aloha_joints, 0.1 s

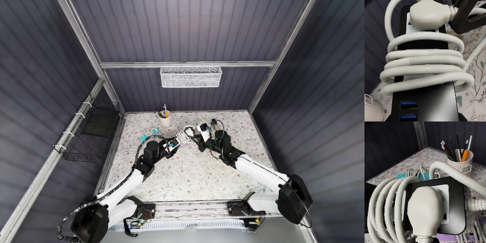R joints 34 77 49 10 -18 5, 327 -22 249, 58 76 -28, 75 -64 -18, 11. L joints -29 65 35 14 13 31, 313 85 222, 70 -66 -28, -70 -56 -44, 49. Camera -86 49 912, 63 -1 -78, -2 -100 -1
[-0.507, 1.143, 0.617, 0.236, 0.232, 0.543, 0.53, 0.585, 1.345, 0.857, 0.176, -0.315, 0.082, 0.12]

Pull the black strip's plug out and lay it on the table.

[-0.505, 1.146, 0.608, 0.304, 0.254, 0.514, 0.48, 0.583, 1.345, 0.853, 0.189, -0.306, 0.088, 0.00]
